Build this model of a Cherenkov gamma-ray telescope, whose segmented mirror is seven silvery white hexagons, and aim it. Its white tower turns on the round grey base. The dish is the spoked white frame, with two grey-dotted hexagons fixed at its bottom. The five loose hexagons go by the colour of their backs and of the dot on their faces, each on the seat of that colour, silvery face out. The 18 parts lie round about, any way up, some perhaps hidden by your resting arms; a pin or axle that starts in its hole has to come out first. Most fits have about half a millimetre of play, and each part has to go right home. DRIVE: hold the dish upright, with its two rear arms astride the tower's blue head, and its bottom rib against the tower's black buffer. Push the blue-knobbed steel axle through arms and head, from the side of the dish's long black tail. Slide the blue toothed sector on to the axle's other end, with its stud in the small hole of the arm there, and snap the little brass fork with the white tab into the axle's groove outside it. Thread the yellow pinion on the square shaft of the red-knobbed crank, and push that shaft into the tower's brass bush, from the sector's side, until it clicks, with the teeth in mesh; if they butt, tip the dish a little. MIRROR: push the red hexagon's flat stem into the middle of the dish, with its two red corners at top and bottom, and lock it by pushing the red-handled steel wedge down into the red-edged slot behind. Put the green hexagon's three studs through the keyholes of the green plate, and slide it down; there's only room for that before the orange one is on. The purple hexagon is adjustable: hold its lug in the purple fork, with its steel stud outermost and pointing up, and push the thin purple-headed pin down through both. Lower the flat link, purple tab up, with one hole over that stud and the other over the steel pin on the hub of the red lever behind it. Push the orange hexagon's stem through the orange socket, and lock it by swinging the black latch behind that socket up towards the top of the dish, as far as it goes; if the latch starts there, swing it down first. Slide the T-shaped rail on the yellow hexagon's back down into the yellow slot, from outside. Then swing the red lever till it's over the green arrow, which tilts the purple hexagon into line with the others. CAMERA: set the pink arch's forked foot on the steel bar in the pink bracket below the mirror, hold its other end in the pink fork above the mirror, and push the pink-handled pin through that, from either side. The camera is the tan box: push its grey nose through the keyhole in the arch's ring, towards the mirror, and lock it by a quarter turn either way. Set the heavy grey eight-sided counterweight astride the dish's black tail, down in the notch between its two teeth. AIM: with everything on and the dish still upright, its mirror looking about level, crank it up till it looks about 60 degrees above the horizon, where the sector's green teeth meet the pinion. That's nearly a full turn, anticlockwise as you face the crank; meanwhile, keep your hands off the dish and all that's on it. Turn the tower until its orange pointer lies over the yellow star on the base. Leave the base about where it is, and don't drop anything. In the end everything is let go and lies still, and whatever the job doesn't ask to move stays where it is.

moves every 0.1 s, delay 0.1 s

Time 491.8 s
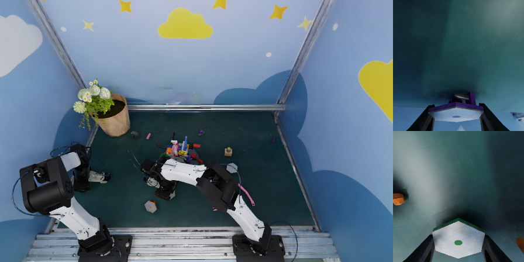C550 R462715335500600499539500592053 L356716344464593492526502404054

R497476501 L499475503
R497482501 L498479504
R497485501 L500487502
R496485502501500503490 L500491501
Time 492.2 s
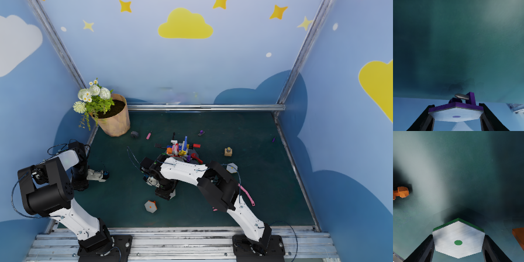C550 R463713335502600498539501592053 L356712344464593491526501404054

R495485502501500503490 L499491502
R495485502502500503490 L499491503
R495487502502500503490 L499491504503500501490
R497490501 L499493504
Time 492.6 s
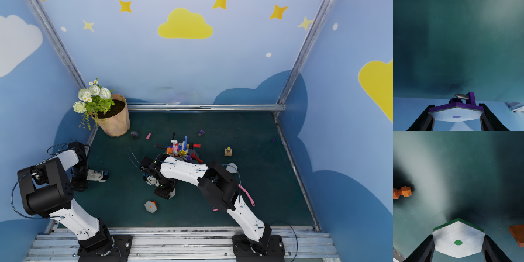C550 R462711335501600499539501592053 L356711344464593490526500404054

R498494500 L499496502
R499498500
hold
hold
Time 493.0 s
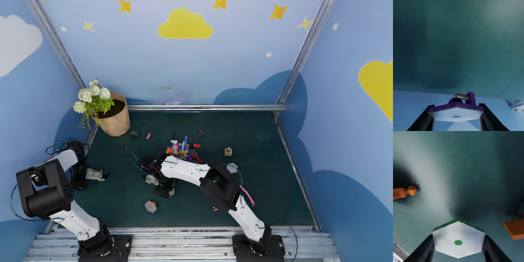C550 R462709336500600500539500592053 L356710344463593492526502404054

hold
R498495504505497502490 L509495501502499495490
R496489508511494504490 L518488501503498490490
R491483516522490508490 L533480507509497480490
R488480521531486511490 L547475513515496472490
R484479524539484513490 L558474518519495464490
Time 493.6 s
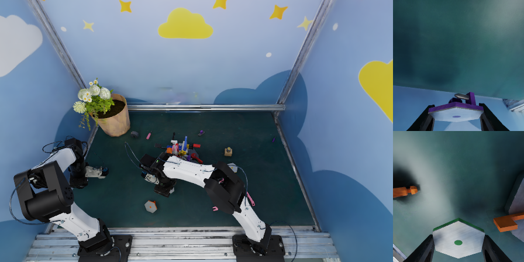C550 R462704337494599513534490594053 L361704346474597498529506405054

R482477528545485515490 L566474521520495459490
R481475531548488515490 L568474523519495457490
R481472532550491516490 L569473523519495456490
R481468533551496516490 L569472523518495455490
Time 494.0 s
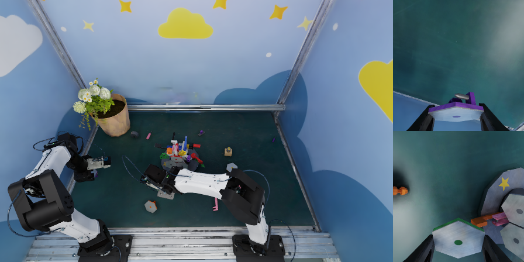C550 R461699340480588543522461589053 L375697352504599515536513408054

R483464532551499517490 L569470523518496454490
R486460531551505518490 L567470525517496455490
R491457530551510520490 L567471525516497455490
R495459528548515519490 L562476524514499459490
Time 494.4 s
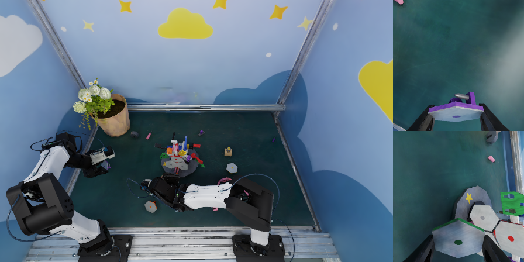C550 R459694346469554578524425561053 L394689358542585533547510412054

R498465527544519519490 L559480523512501462490
R501479525536522516490 L551484521510502468490
R505487522530523514490 L544489518508502473490
R505488520523521513490 L536496512505502479490
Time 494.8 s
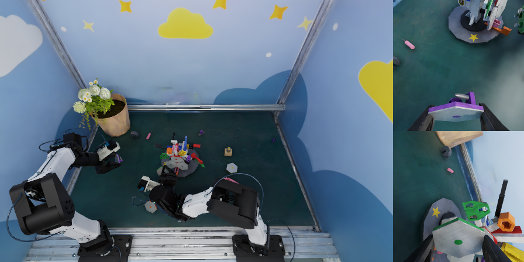C550 R457690353475522594536412530053 L407685363562568539549505413054

R502486519518519514490 L529501509503502484490
R501485518513515514490 L520501506502502488490
R503489516509512511490 L513501505502502491490
R506497518505508507490 L510501503502502493490
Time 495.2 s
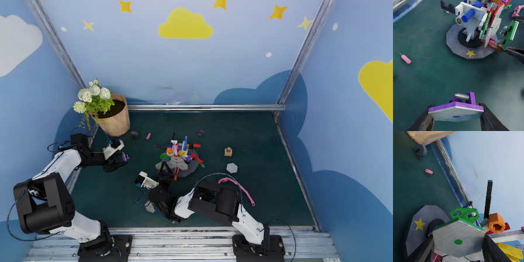C550 R455687358487504599547412509053 L413684365569561540549501413054

R507502520503506505490 L509502501501502494490
R506506515502504503490 L509503500501503494490
R503508508501502502490 L509503500501503494490
R501509502 L508503500500503495490
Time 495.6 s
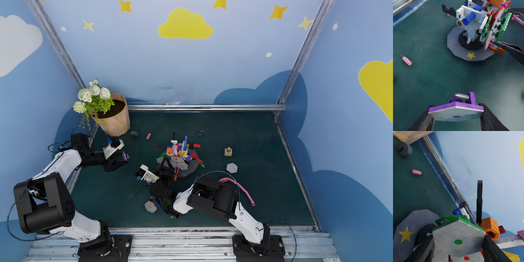C550 R456684363493501600550414504053 L414684365570559540549501413054

R501509501 L505502500501502497490
R501509501 L503500500
R501509501
R501508501
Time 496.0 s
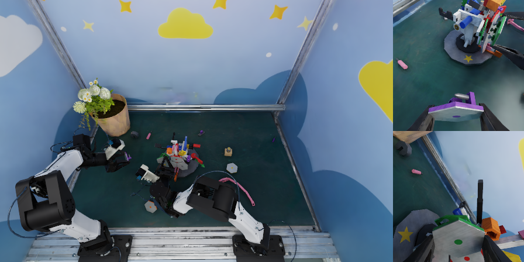C550 R456685363493501600550414504053 L416685365573556539548499412054

R501505501
hold
hold
hold
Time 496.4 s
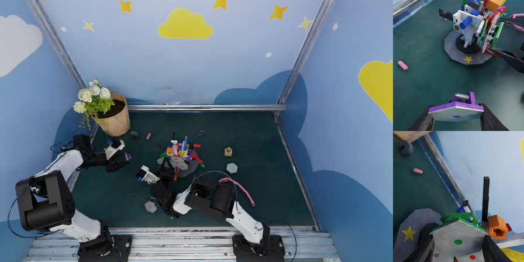C550 R456687363493500600551414504053 L416685365573556539548499412054

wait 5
R501501500
R502501499
R502501502
R502501505
R502501505
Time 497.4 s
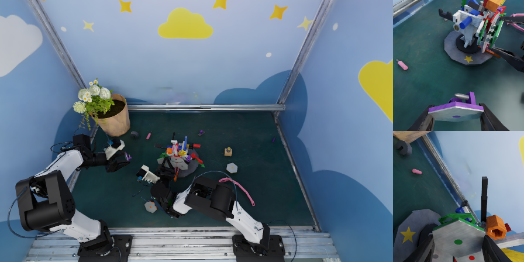C550 R457686364494500600552414503053 L416685365573556539548499412054

R501501503
hold
R497501499
R498501499
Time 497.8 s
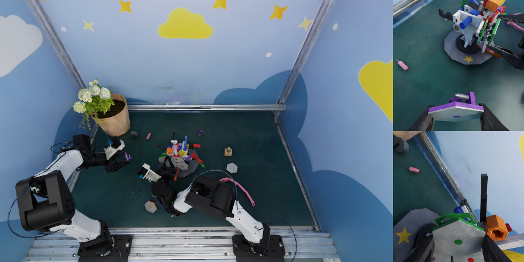C550 R458686365495500600552414503053 L416685365573556539548499412054

R498500499
hold
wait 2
R499500501
R499500502
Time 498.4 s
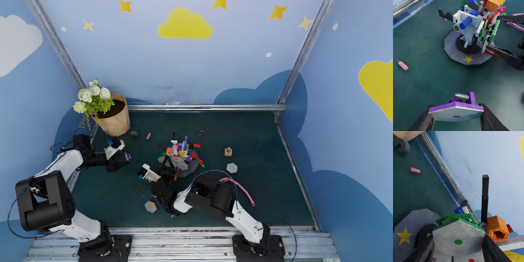C550 R457687365494500600551414503053 L416685365573556539548500412054

R499500502
hold
R500502501
R501502501
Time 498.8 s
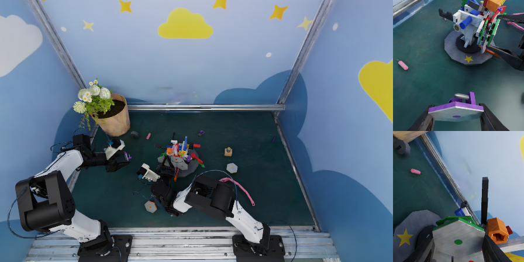C550 R457687365494500600551414503053 L416685365573556539548500412054

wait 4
R501500502
R501500503
R501500503
R500500503
R499500503
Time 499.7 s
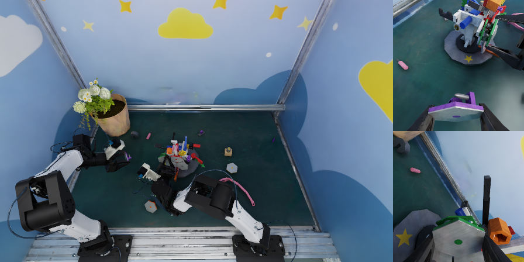C550 R457687366494500600551414503053 L416685365573556539548500412054

R498500504
R499499504
R499499504
R500499503
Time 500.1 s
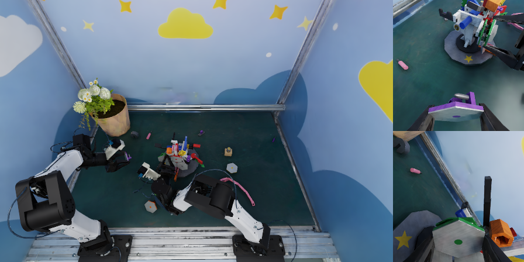C550 R457687367494500600551414503053 L416685365573556539548500412054

R500499502
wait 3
R500499501
R499499503501500500490
R500500503
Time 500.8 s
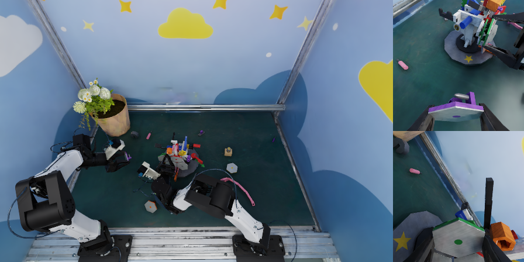C550 R457687368494500600551414503053 L416685365573556539548500412054

R500501502
R500501500
R499500500
R499500500
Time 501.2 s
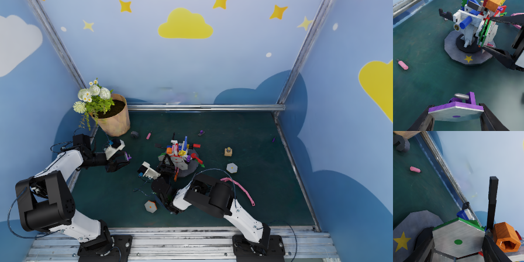C550 R457688368494500600550413503053 L416685365573556539548500412054

R500501500
R500501500501499503490
R500501500501499503490
R500502500
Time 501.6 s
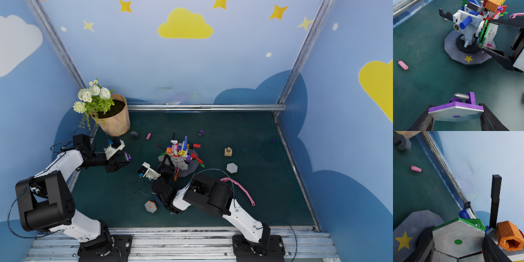C550 R457689368494500600550413503053 L416685365573556539548500412054

R500503500
R500503500
R500503500
R500503500
